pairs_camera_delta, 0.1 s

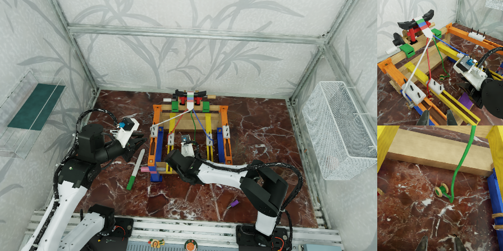R 8 121 977, 6 -31 95, 98 -14 -11, 25. L -164 45 784, 69 -29 66, 66 62 -42, 16. Camera 967, 0 -57 -82

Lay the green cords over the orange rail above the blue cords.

R: position x=+12 y=-6 z=+21 rotation rx=+1.8 ry=+4.7 rz=+4.9 grip=+1 | L: position x=+0 y=+0 z=+0 grip=+1
